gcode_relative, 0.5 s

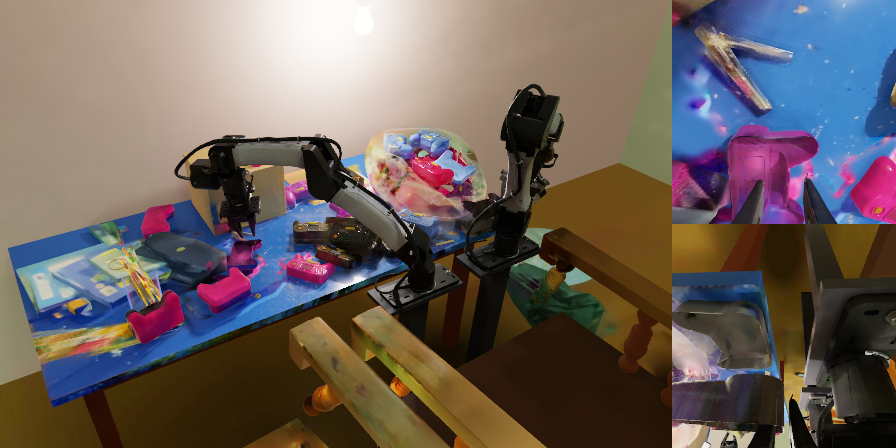R 84 -206 89, 5 46 -89, -100 4 -3, 8. L 352 441 68, 2 -16 -99, -45 -88 14, 25. Camera -777 828 864, 72 -42 -55, -50 -86 0

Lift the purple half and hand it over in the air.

T1 G91 G1 X3.3 Y-0.7 Z-21.8 A0.0 B2.8 C-0.3 S0.0
T2 G91 G1 X4.3 Y26.2 Z-1.0 A-0.1 B-5.4 C0.9 S26.0
